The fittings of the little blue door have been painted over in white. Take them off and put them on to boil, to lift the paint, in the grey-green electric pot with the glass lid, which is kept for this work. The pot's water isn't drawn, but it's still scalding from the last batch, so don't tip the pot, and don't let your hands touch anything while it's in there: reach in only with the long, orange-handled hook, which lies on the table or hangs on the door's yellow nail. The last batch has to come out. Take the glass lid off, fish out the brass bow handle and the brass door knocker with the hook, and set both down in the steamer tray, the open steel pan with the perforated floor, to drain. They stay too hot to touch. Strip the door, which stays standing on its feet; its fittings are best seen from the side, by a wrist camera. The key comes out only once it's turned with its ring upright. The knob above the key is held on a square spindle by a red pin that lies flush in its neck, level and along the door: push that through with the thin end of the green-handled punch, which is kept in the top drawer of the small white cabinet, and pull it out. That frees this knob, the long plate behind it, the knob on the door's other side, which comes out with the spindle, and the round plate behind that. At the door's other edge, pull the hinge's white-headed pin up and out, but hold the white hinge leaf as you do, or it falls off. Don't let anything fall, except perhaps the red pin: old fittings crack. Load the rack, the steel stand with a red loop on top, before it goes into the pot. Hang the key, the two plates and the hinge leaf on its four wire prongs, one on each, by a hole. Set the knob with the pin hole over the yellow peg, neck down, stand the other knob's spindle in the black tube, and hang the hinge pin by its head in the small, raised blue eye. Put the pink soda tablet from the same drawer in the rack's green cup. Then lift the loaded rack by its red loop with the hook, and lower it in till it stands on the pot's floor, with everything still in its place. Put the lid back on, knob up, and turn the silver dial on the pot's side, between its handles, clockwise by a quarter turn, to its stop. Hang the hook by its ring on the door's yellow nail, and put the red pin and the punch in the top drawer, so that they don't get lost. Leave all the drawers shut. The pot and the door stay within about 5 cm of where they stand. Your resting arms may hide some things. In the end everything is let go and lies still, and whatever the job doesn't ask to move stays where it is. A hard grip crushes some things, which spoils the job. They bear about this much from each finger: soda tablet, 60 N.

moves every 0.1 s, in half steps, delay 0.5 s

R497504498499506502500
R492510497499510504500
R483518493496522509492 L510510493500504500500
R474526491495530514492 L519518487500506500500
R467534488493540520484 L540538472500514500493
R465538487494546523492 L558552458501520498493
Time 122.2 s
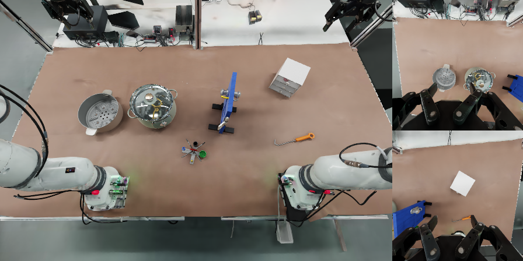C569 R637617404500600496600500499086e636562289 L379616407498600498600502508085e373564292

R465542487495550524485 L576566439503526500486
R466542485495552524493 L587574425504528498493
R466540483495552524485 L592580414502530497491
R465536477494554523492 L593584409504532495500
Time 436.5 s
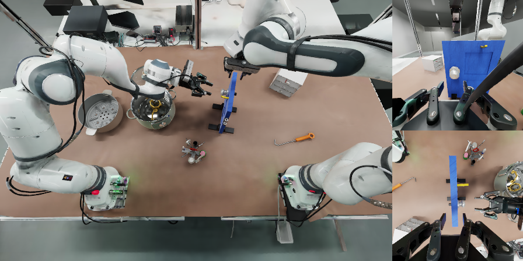C569 R542650376500600502402499519046e621562285 L518684382594528482481500402055e393591326

R494500495 L504496505
R494500495 L504496505
R494502495 L504496505
R494502495 L504496505
R494502495 L502498504
R494502495
R494500495
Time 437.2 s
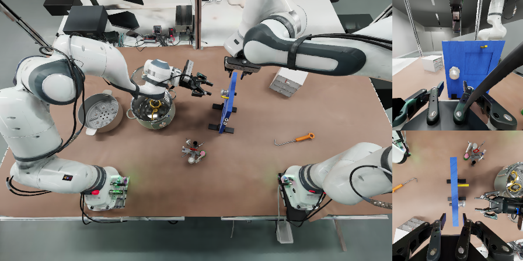C569 R542649375500600501402500519046e621562285 L519683382594528482481500402055e393591326

R494500495
R494500495
R492500497
R494502495
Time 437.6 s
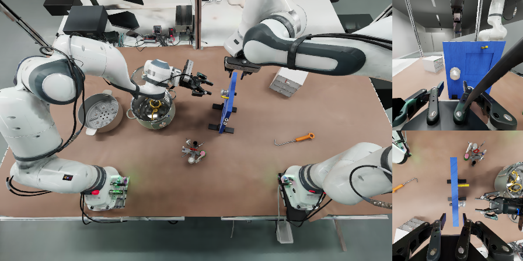C569 R542649375501600501402500519046e621563285 L519683383595527482482500402055e393591327

R495502496
R497502498
R497500498
R497500498
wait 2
R498512499 L515502496
R500524497 L529506494
R501536496 L547510490500502500500
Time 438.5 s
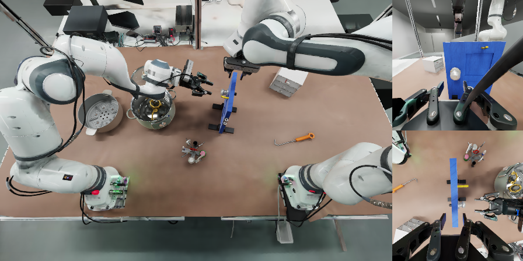C569 R542649375500600500402500518046e621563286 L519683383595526482482500402055e393591327

R501544496 L557516489
R501538496 L549518494
R500534497 L544520497
R501530498 L537518500
R501522498 L526514502
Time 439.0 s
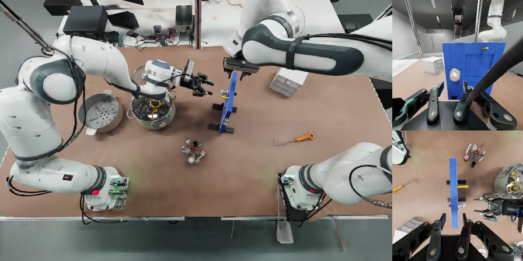C569 R541650374501600499402501519046e621563286 L521682382595525482481500402055e393592327

R501522498 L523512502
R501524498 L524512500
R501520498 L519512501
R501522498 L520512500
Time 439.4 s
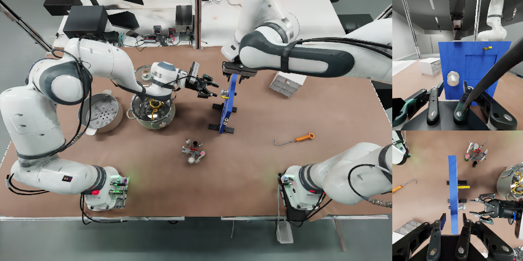C569 R541655374501600498402502518046e620563287 L527684380595524480480500402055e396595328

R500524500 L523514499
R500522500 L520512500
R500518500 L523512499
R501512498 L523514499
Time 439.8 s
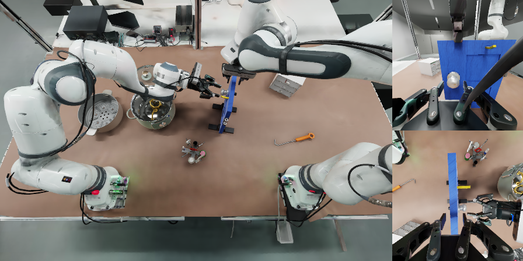C569 R541658374501600498402502518046e619563287 L530684380595524480480500402055e398597329

R501508498 L520512500
R501506498 L516512502
R501506498 L510510503
R501506498 L508508503
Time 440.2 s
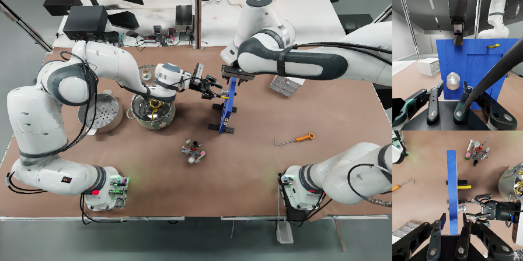C569 R541660374501600498402502518046e619563288 L532685379595524480480500402055e399598329

R502506497 L506508502501498506500
R505502496 L506508502501498506500
R505498496 L507508500501498506500
R505494496 L507508500501498506500
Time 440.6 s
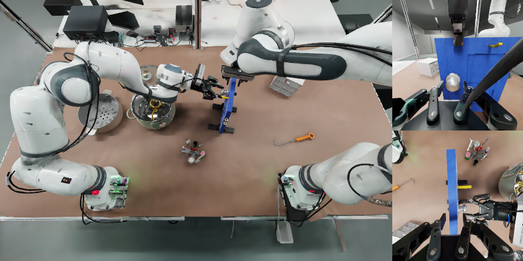C569 R541661374501600498402501518046e619564288 L534686379595524480480500402055e400599329

R505492496 L506510499501498506500
R505492496 L506510499501498506500
R505492496 L506510499501498506500
R505492496 L506508499501498506500
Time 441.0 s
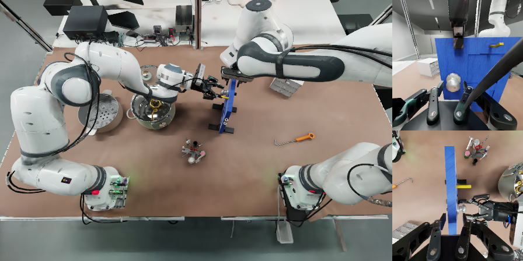C569 R541662374500600499402500518046e619564288 L534686379595524480480500402055e400599330

R505492496 L506508499501498506500
R504494495 L506506499
R502498497 L504506501
L503504502
L504504501
L502504501
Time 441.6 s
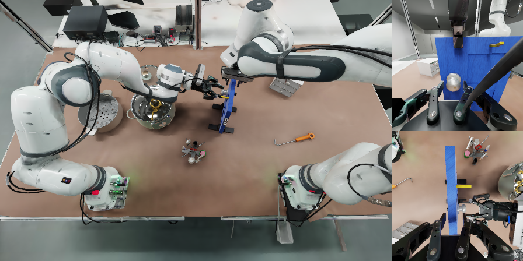C569 R541662374500600500402500518046e619563288 L534686379595524481480500402055e400599330

L502504501
L502504501
L502504501
L502504501
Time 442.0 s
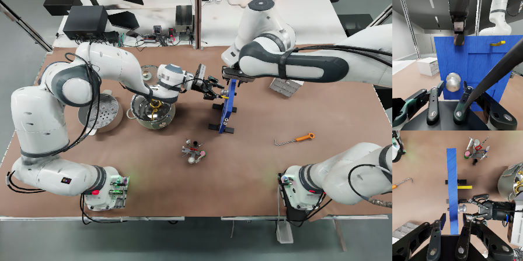C569 R541661374500600500402500518046e620563287 L535686379595525481480501402055e401599329

hold
hold
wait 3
R499502502500500500460 L498500499499500502460
R499502502500500500460 L498498499499500502460
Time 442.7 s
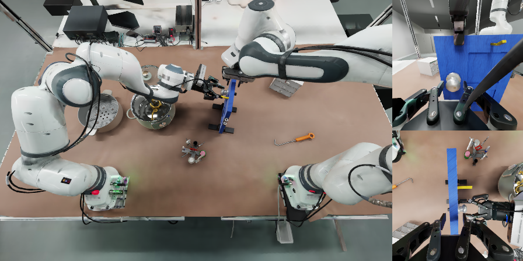C569 R542661374500600500402500518046e620563287 L535686379595526481481501402055e401599329

R499502502500500500460 L498498499500502500460
R499502502500500500473 L498498499500502500461
R497502500500500500480 L500498497500502500461
R497502500500500500480 L500498497500502500461
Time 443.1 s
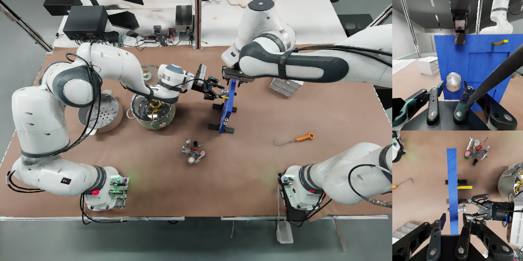C569 R542661374500600500402500518045e620563287 L535687380595526482481500402054e401599329

R499502502500500500480
R499502502
hold
hold
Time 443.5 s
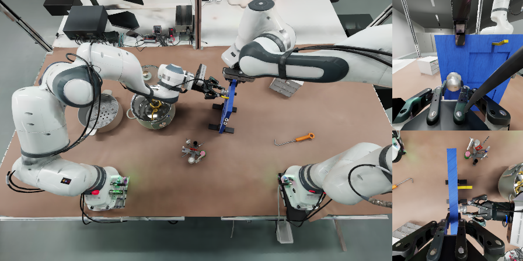C569 R542661374500600500402500518021e620563287 L535687380595526482481500402038e401599329

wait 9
L491498499
L484498501
L476498502
L469498505
L464498506
L456498506
L454498506
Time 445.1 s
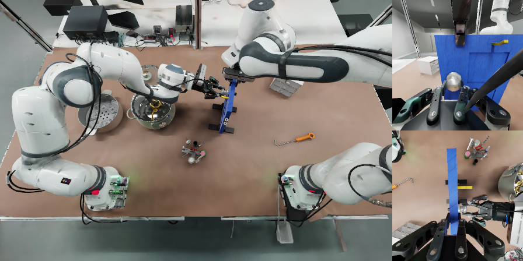C569 R542661374500600500402500518021e620563287 L535687380595526481481500402038e401599329

L448498507
L448498507
L448498507
L448498507
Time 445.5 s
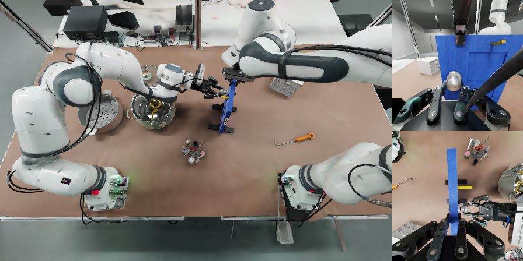C569 R542661374500600500402500518021e620563287 L534687380595526480480499402038e401599329

L448498507
L451498506
L451498506
L448498507
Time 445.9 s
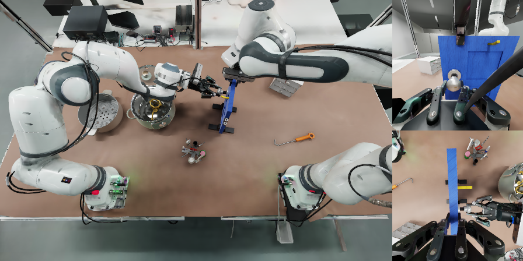C569 R542661374500600500402500518021e620563287 L530687381595525479479499402038e399598330

L448498507
L451496506
L454496506506498502490
L458496504506498502490
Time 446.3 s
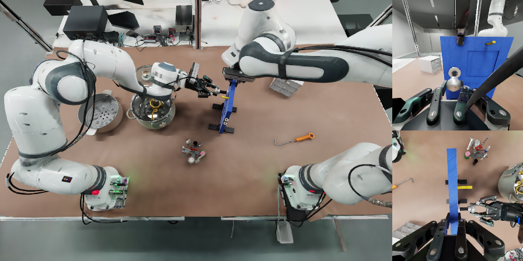C569 R542661374500600500402500518021e620563287 L526687382595525479479498402038e397597330

L460496501
L462498495
L464500491
L471500489
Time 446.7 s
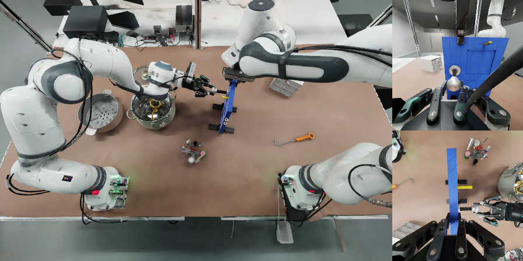C569 R542661374500600500402500518021e620563287 L522687383595525480479497402038e395596329

L477498488
L479498488
L479498488
L481498489
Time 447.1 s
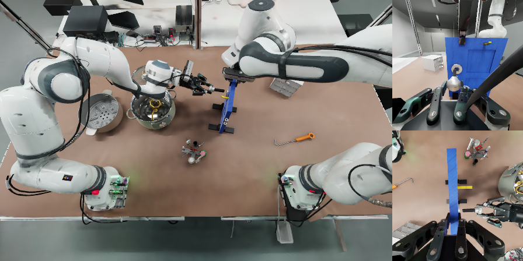C569 R542661374500600500402500518021e620563287 L518687385595526481481498402038e393595329

L481498489
L480498490
L480498490
L480498490
L480498490
L480498490
L483498490
L489496492
L496496495
L502496497
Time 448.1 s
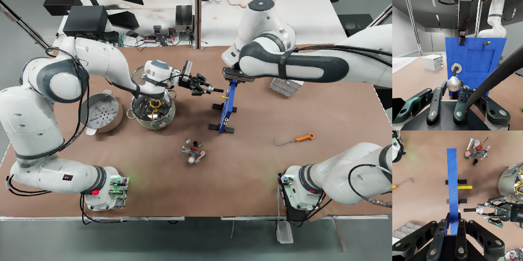C569 R542661374500600500402500518021e620563287 L517687385595526480480498402038e393594329

L504498498
L504498498
L503498500
L504498501
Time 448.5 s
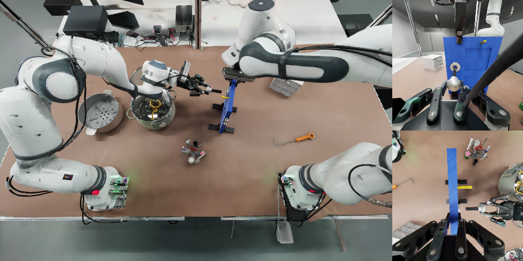C569 R542661374500600500402500518021e620563287 L515687384594527480480499402038e392593328

L504496501
L504496501
L504496501
L504498501
L504498501
L504498501
R497502500500500500524 L504498501
R497502500500500500524 L504498501
R497502500500500500524
R500500500498500499514
R502494497
R502488497
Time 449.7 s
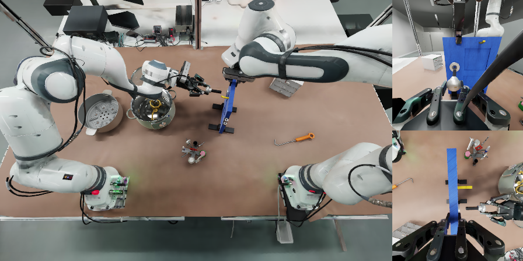C569 R542661374500600500402500518021e620563287 L515687383594527480480500402038e392592328

R502486497
R502486497
R502486497
R504488495
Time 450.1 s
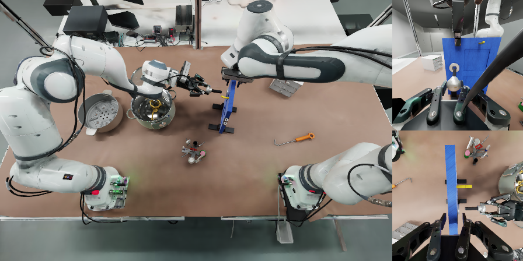C569 R541663374500600500402500518044e619563288 L515686383594527480479500402038e391592328

R505490494 L502502504
R505492494 L502502504
R506478492 L502502501502498504490
R505464494 L501502498504498508490
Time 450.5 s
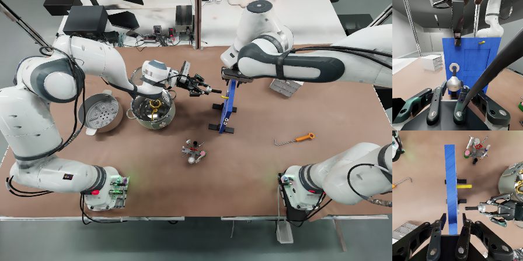C569 R541663374500600500402500518044e619563288 L515686383594527480479500402038e391592328

R505440496 L499502492509498519490
R504422498500502500500 L496500485513500529490
R508422513501514506500 L493498475519500541490
R511428525500524510500 L489494467521502550490
